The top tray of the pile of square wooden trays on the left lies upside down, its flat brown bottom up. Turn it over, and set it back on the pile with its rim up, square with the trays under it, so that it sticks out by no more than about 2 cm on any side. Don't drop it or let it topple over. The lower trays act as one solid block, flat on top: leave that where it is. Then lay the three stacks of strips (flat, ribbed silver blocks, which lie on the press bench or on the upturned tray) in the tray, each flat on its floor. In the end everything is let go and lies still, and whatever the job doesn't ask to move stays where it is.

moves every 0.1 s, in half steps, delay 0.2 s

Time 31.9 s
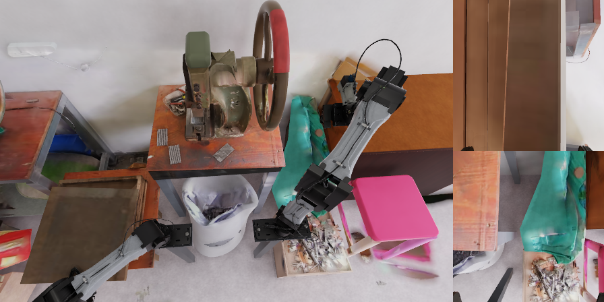C560 R591653368497588547600500506092 L355765264444523579495403525070

L478472495495502504480
L478472495495502504480
L479472493495502504490
L482476495
L482476495496502503500
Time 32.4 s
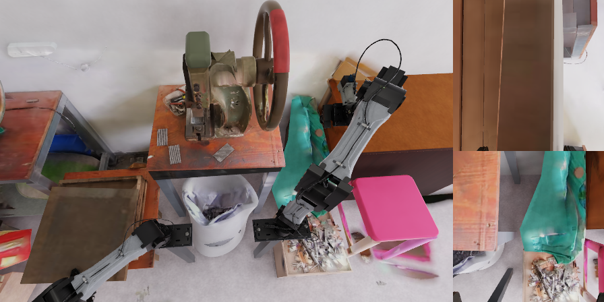C560 R591653368497588547600500506092 L355764264443522579495403523051

L481476497496504503500
L481474497496504503479
L479470496494504503479
L480472494490506506474
L486472497487506502479
L484446501487506502465
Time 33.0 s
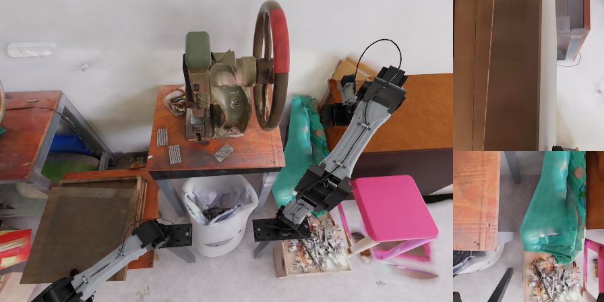C560 R591653368497588547600500506092 L354762264442519579495402520036

L483422502487508502465
L480400503487508502466
L481392506487508502467
L485396512489506503468
L485402515490506502470
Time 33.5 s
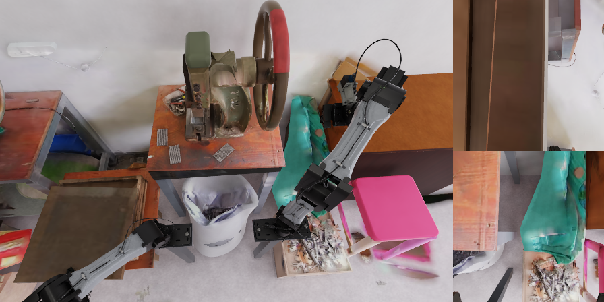C560 R591653368497588547600500506092 L354755265442520579495402521033

L487432511491504500472
L486454506494504499472
L487468504498502499472
L486472502
L486472502
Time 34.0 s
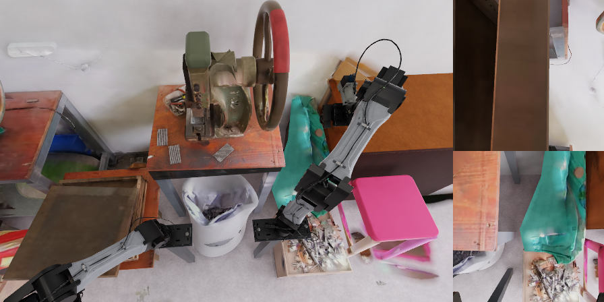C560 R591653368497588547600500506092 L354743267443522579496403525028

L486472502
L486472502
L486472502
L486472502
L486472502
L487474502
L490480502
L494486499
L496492498
L496492498
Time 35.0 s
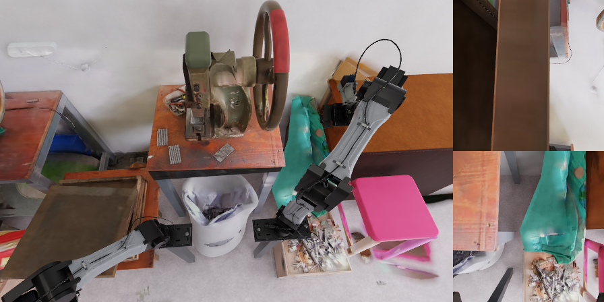C560 R591653368497588547600500506092 L353740267444524579497404526028

L496492498
L496492498
L496492498
L496492498
L496492498
L496492498
L496494498
L496494498
L496496498
L496496498
L498474504493500501490
L497454510487500500490
L499418524478498500490
L500396534474496498490
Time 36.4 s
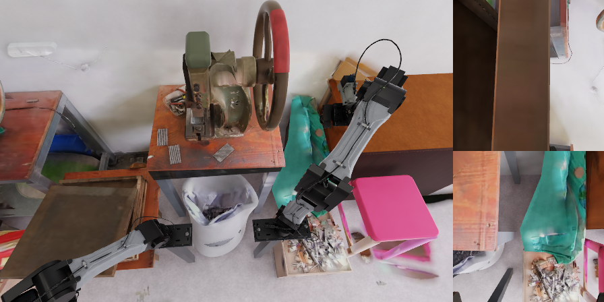C560 R591653368497588547600500506092 L353739267444524579497404527028

L502374548473496495490
L502362557476496494490
L502358571480494494490
L502358578484494496490
L501362580484494496490
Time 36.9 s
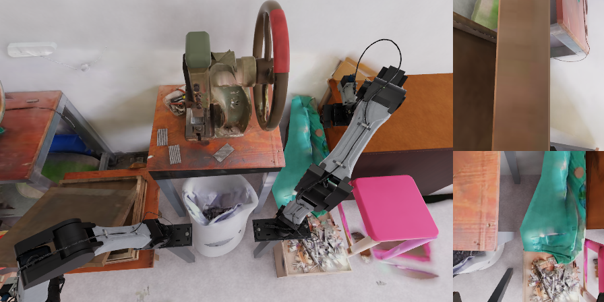C560 R591653368497588547600500506092 L353717274444543571498414551028

L501364580480496494490
L502370571471494494490
L492366559460494499490
L484362544444492507490
L484366535435490512490
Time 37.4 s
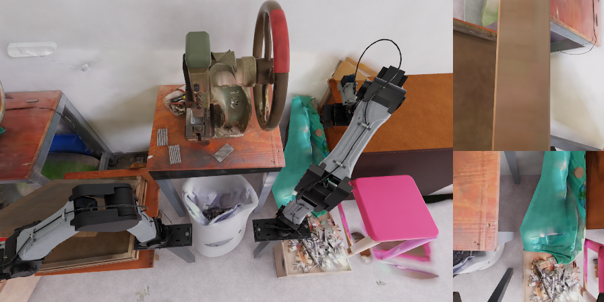C560 R591653368497588547600500506092 L356691292447560560494427568027

L485392524428488512490
L486412511424484512490
L485438499420482510490
L483452489418480511490
L478470486414480514490
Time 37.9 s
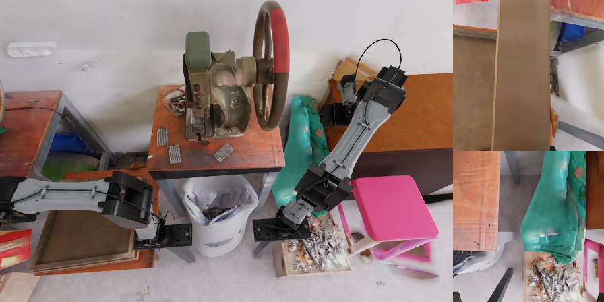C560 R591653368497588547600500506092 L360668306449581530495463593027

L471484487410480512490
L468506492408480513490
L467516499407480515490
L461536514405482518490
L459552526404482520490
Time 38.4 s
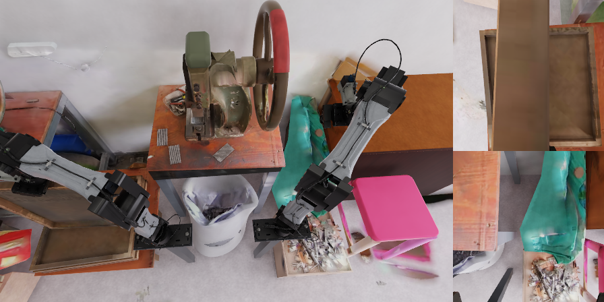C560 R591653368497588547600500506092 L364669313451587490496509599027

L453558539411486524490
L452554545416490526490
L453542534433492526490
L452530523446496526490
L455516504461498527490
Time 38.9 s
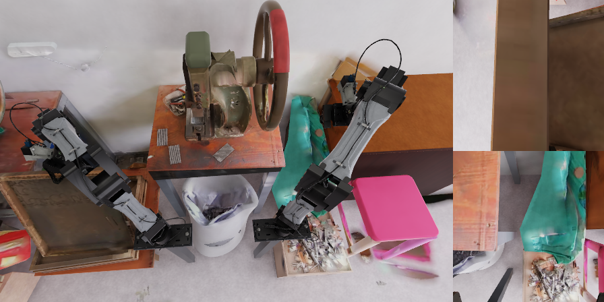C560 R591653368497588547600500506092 L364687326454574452496553585027

L458508494469502525490
L464514490476504519490
L471528491477504513490
L479528489476504508490
L482526491478504502490
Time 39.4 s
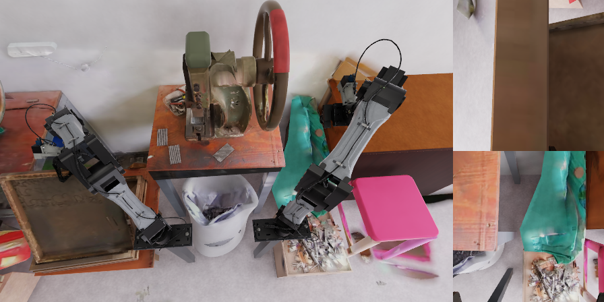C560 R591653368497588547600500506092 L361693330453568444489558581027

L482524491477506501490
L482522491478506500490
L484522492478506500490
L484522492478508500490
L484522492478508500490
L484522492478508500490
L484520492478506500490
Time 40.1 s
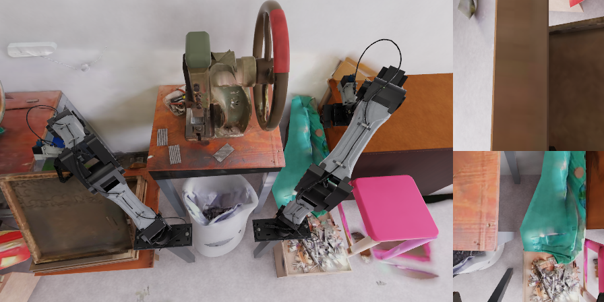C560 R591653368497588547600500506092 L361695330451567444485557581027

L484520492478506500490
L484520492478508500490
L482520491478508500490
L483520489476508499490
L484520492478506500490
L484518492478508500490
L484518492478508500490
L484520492478508500490
L484518492478506500490
L485520490478506500490
L482518491478506500490
L482518491478508500490
L484518492478508500490
L484520492478508500490
L484520492478506500490
L484518492478506500490
L484518492478506500490
L482518491478508500490
L482532509478508500507
L482544527476508499500
L475568557479506498500
L473584583482506500500
L472608593487504502500
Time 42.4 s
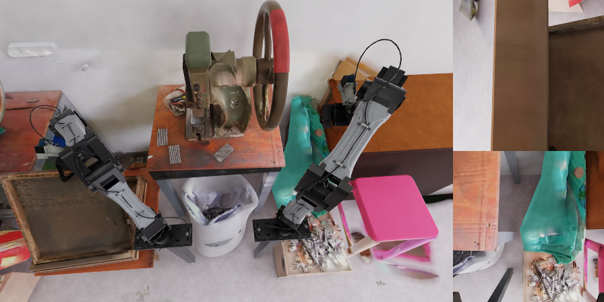C560 R591653368497588547600500506092 L361697332451566443487560579028

L472624602494502503500
L473640599501500503507
L474648593505498503500
L479656584510498503500
L482662578512498504507
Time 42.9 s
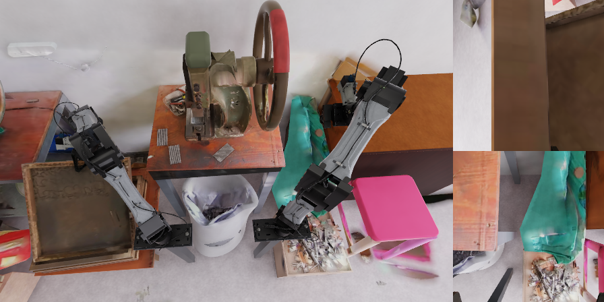C560 R591653368497588547600500506092 L358716350450563440492565575030

L484662570512498502500
L486658562512498502500
L486640549512500504500
L486626540513500505500
L487618534520498506507
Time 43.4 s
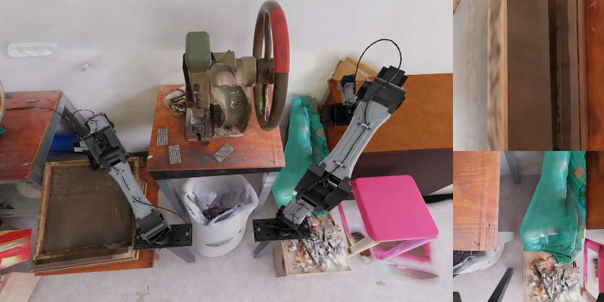C560 R591653368497588547600500506092 L356744365451568445493559580033

L490616533523496503500
L495594522529496501508
L501574507530496500500
L507542474523500499518
L499510468529500504518
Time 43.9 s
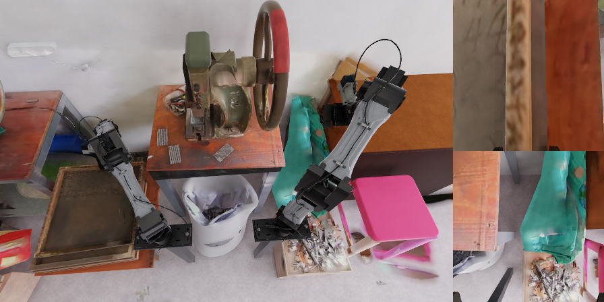C560 R591653368497588547600500506092 L354761374449576459491543590032

L488488471534500504515
L487492468532502503506
L491502473526504502500
L496508478521504502500
L496512478508504502500
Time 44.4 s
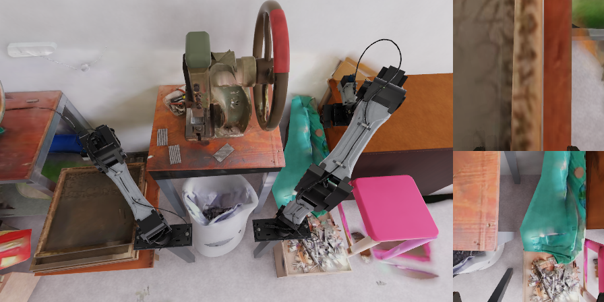C560 R591653368497588547600500506092 L355762375448583482488514598055

L492510476
L488508476492502503500
L484506474490502506500
L483504473490500506500
L483504473487500507500
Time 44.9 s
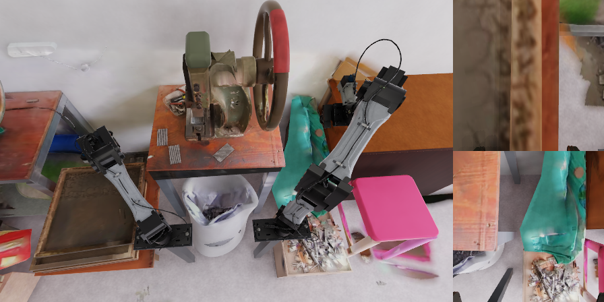C560 R591653368497588547600500506092 L357763376450586494489500599055

L481502472487500507500
L481502472489500508500
L481502472489500508500
L481502472487500507500
L481502472487500507500
L481502472489500508500
L481502472489500508500
L481504472487500507500
L481504472487500507500
L481504472487500507500
L481504472487500507500
L481504472487500507500
L482504475489500508500
L488504480490500506500
L496506487493500505500
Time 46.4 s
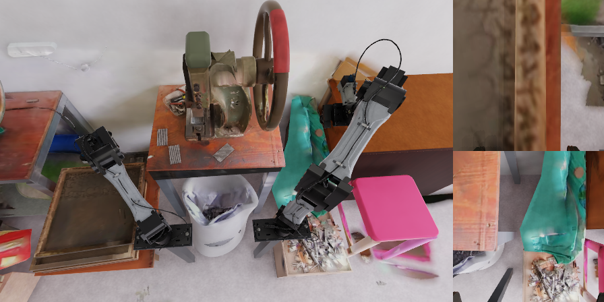C560 R591653368497588547600500506092 L356763374449586493490501599055

L498506490494500503500
L500508491
L499508493
L501508494
L501508498497502501475
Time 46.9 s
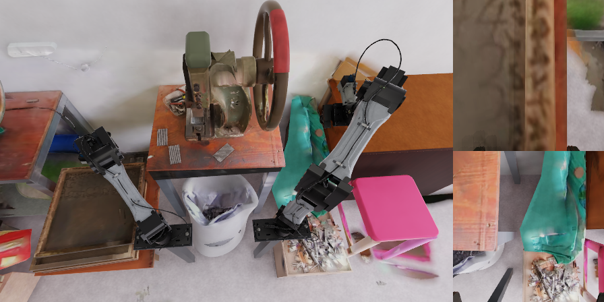C560 R591653368497588547600500506092 L355762373448585492489503599055

L501508503497502501475
L501508507497502501465
L499508511496500500477
L499510497496502500489
L498510487497502501490
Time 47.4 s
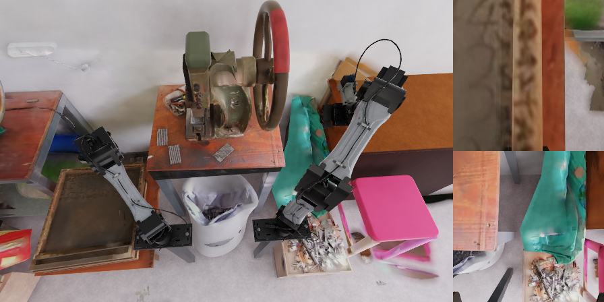C560 R591653368497588547600500506092 L354762374448585492490503599018

L500514470493504501490
L501512460493504501490
L501510451491504500490
L500510444489504499490
L499510441488504498490
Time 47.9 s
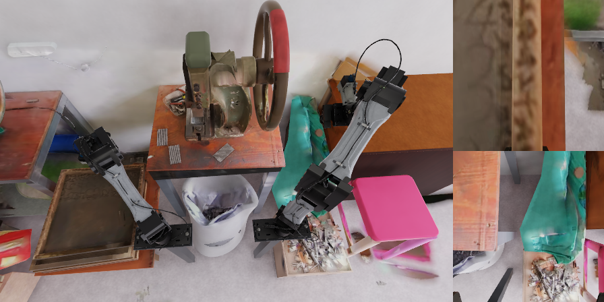C560 R591653368497588547600500506092 L354762373447585494490501600018

L500510439488504498490
L503510438488504498490
L503510438485504499490
L503510452485504499490
L501510462487504500490
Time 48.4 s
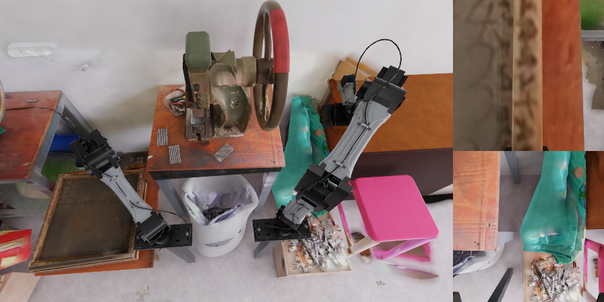C560 R591653368497588547600500506092 L354762366448585495491500600018

L503510468487504500514
L502510470487504500511
L501510471487502500507
L503506481490502502500
L503506481493500501500
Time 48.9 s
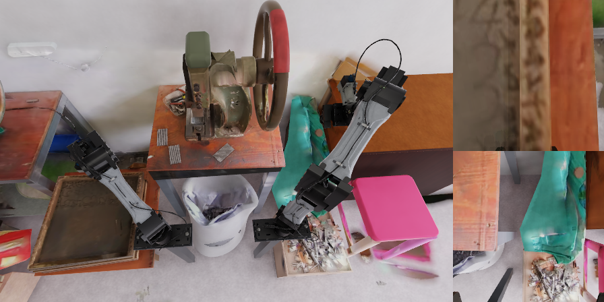C560 R591653368497588547600500506092 L354763363448585494493503600029

L503506481493500501500
L503506490495498502527
L503504499496498503527
L502504501496498503514
L504506502
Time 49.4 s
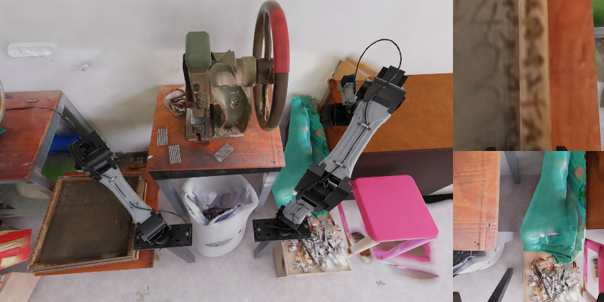C560 R591653368497588547600500506092 L354763362448585494494504600048

L504504502
L503504504
L503506504
L503506504
L503506504
L503506504
L503506504
L504506505
L503506504
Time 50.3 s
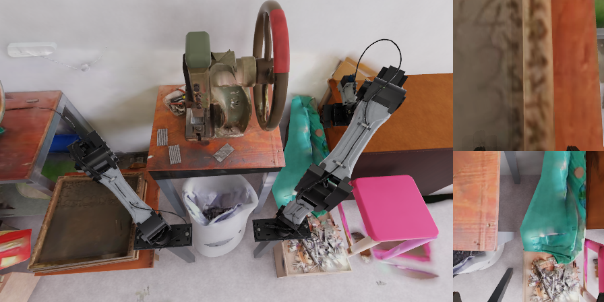C560 R591653368497588547600500506092 L354762362448585492493505600055

L502506501
L502506501
L503506504
L503506504
L503506504
L503506504
L503506504
L503508504
L504508502
